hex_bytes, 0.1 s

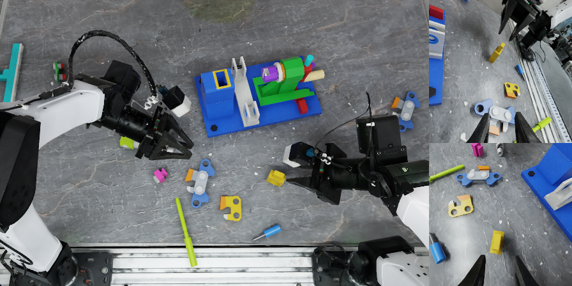R 172 728 182, -68 70 19, 26 0 96, 32. L -50 720 231, 88 36 -32, -9 -53 -84, 30. Camera 815, 1 95 32, 100 -1 0

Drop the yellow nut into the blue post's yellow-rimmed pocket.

8007E98437B37F7850A82800800800800800800AEA
